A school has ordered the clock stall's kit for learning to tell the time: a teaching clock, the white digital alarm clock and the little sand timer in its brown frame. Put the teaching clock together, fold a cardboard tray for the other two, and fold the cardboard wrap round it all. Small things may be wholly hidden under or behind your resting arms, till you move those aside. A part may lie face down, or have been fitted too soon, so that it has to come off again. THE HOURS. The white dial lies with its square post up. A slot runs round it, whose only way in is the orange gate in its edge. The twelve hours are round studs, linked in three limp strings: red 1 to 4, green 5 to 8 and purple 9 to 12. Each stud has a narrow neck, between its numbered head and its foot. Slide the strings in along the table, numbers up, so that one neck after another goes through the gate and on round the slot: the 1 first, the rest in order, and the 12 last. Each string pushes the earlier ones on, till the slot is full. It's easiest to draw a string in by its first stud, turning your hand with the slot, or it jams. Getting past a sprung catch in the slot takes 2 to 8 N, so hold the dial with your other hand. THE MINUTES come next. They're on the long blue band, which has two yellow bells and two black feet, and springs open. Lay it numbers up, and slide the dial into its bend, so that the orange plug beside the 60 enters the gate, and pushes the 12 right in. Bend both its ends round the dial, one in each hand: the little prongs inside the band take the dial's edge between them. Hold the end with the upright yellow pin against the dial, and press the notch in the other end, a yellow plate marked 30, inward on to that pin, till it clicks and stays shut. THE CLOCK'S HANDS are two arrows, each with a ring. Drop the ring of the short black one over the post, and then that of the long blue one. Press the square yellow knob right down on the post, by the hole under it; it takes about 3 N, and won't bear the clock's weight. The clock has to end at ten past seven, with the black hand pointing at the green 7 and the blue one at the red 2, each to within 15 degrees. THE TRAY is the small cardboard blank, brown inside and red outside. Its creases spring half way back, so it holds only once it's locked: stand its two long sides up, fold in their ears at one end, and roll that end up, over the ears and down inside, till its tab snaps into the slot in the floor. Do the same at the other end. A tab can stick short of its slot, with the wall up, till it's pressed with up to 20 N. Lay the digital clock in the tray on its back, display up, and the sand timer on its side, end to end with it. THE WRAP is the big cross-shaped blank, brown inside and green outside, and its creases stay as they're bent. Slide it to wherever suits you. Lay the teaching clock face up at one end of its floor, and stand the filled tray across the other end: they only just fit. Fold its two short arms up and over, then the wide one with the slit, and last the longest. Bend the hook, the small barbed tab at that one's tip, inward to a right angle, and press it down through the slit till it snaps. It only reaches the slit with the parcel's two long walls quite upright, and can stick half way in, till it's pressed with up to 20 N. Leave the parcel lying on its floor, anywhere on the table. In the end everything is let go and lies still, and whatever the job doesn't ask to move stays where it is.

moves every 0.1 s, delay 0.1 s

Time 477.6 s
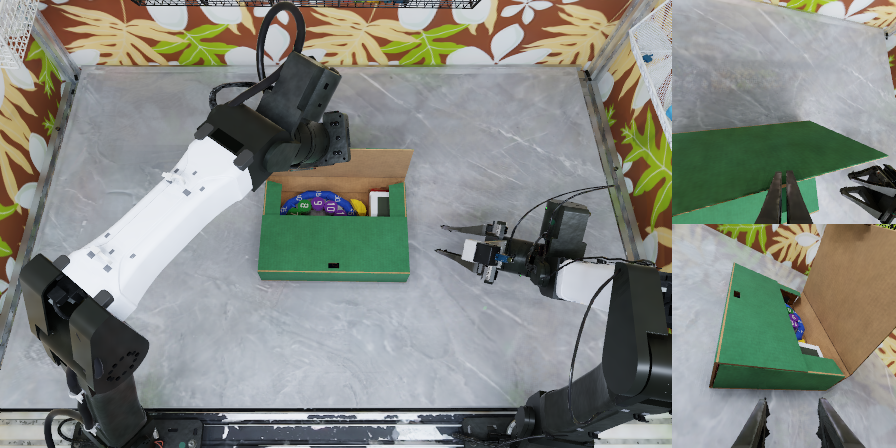C566 R542694328408523532518452586037 L499660349533581549594468491000

L492545452483499519500
L491552450480499521500
L491557449479499522500
L491561453478499522500
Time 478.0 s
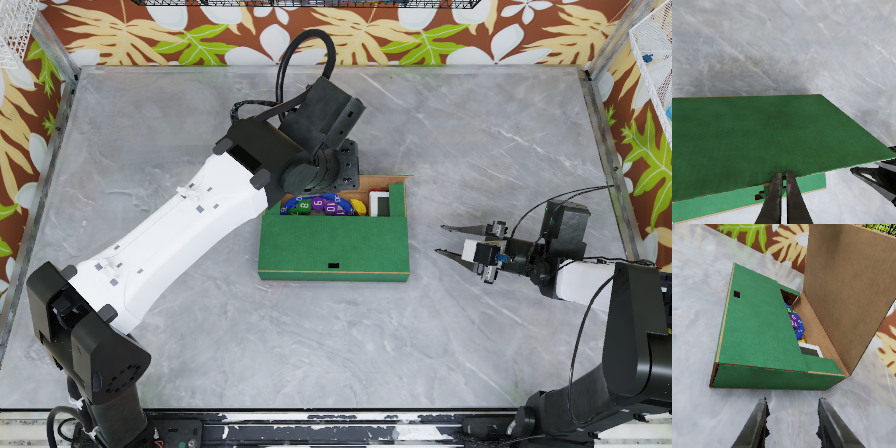C566 R542694328408523532518452586037 L500665339525587542597476493000

L489564459478498522500
L488563466479498522500
L488558470480498521500
L489555473485498517500
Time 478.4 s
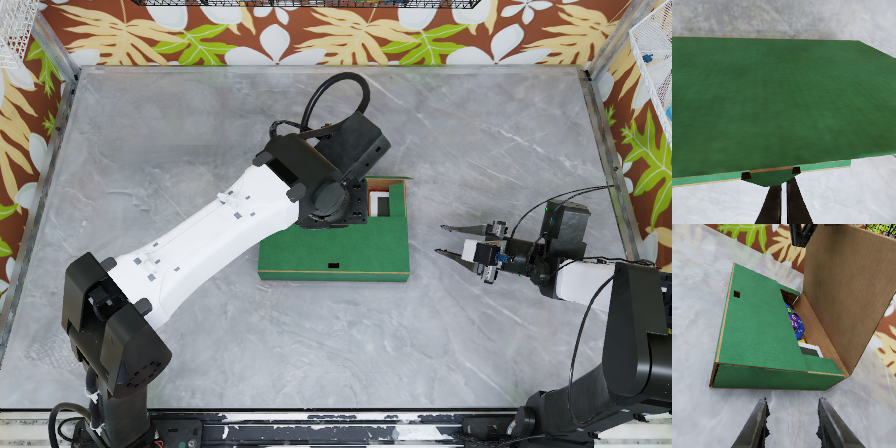C566 R542694328408523532518452586037 L500680330511596525599490497000

L491552477490499513500
L492537482493499510500
L494526487495500508500
L496501493496500506500
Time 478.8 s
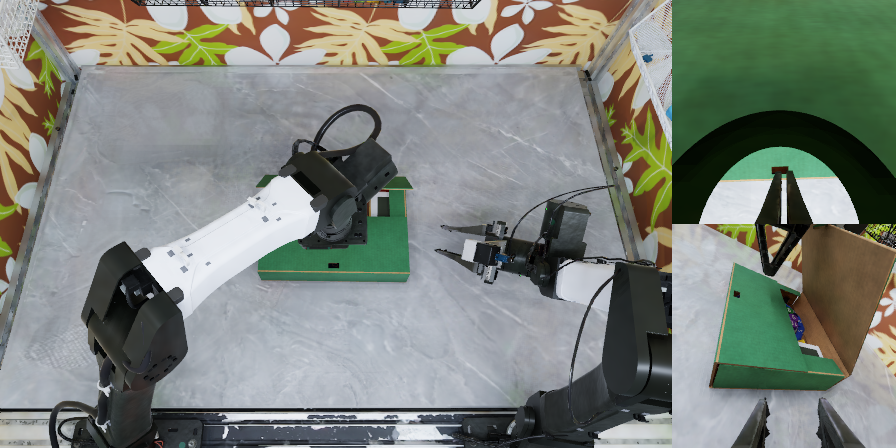C566 R542694328408523532518452586037 L498689327504598520600496499000

L495486496496501506500
L495483489494501506500
L493489480491501507500
L489501468486501509500
